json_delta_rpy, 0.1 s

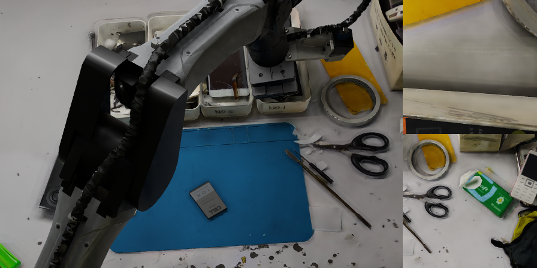R 272 -277 322, 48 0 -87, 0 -100 0, 93. L 474 -80 25, 21 -24 -95, -98 -5 -20, 80. Camera -4 5 704, 48 4 -88, 1 -100 -4

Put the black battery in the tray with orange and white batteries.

{"left": {"position": {"x": 0.9, "y": -0.1, "z": 0.0}, "grip": 0.84}}
